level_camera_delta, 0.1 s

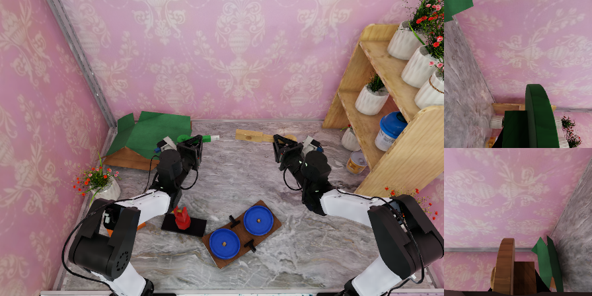R 178 662 563, -42 1 91, 0 100 -1, 17. L -79 673 572, 39 5 92, 1 -100 5, 17. Camera 891, 0 78 62, 100 0 0

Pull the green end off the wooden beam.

R519501472486505505494 L484472469490507506495
